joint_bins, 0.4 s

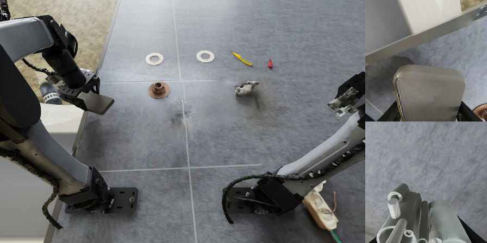R joints -49 116 102 -68 2 10, 278 -551 117, 7 -13 -99, -85 -53 1, 69. L joints 15 103 79 -68 0 -56, 307 312 93, -3 -1 -100, 95 -32 -3, 68. Camera -46 -4 560, 50 0 -87, 0 -100 0

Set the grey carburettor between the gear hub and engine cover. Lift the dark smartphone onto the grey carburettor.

128 128 128 128 128 128 77 128 128 128 128 128 128 76
